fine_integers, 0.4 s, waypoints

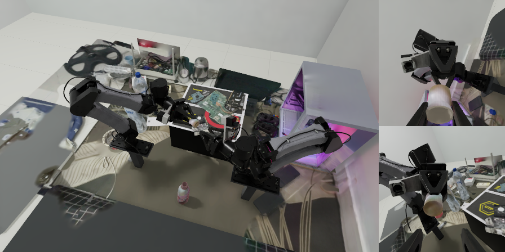R 20 -62 451, 51 86 -5, 78 -48 -40, 49. L 48 10 460, -44 -90 0, -36 18 -92, 30. Camera -456 -140 1083, 60 19 -78, 30 -95 0
2023,-6230,45144,-16971,-5514,-12722,4898,4829,1037,46014,-419,-18788,17030,2977

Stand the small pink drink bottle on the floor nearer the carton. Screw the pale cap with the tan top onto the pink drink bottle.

1416,-5860,46222,-16335,-5861,-12521,4836,4829,1037,46021,-419,-18788,17031,2325
